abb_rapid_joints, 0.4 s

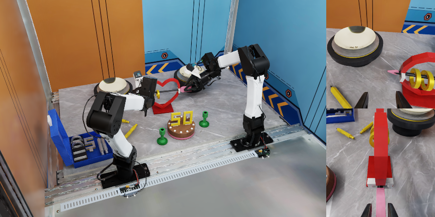R joints 7 102 67 -27 -56 -60, 367 -116 124, 14 86 -50, 99 -16 1, 21. L joints -43 67 35 5 -37 -22, 323 148 179, 93 -4 -37, -1 -100 7, 36. Camera -760 404 920, 75 -26 -60, -33 -94 0
T_ROB_R: MoveAbsJ [7.4,101.9,67.1,-27.1,-56.1,-59.7], vmax, fine, tool0;
T_ROB_R: g_MoveTo 20.8;
T_ROB_L: MoveAbsJ [-42.6,67.3,35.2,4.9,-36.7,-22.1], vmax, fine, tool0;
T_ROB_L: g_MoveTo 36.0;

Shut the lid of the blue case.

T_ROB_R: MoveAbsJ [6.1,99.6,65.9,-27.5,-55.9,-59.6], vmax, fine, tool0;
T_ROB_R: g_MoveTo 59.7;
T_ROB_L: MoveAbsJ [-36.7,60.7,42.9,-26.9,-45.1,-40.8], vmax, fine, tool0;
T_ROB_L: g_MoveTo 44.5;
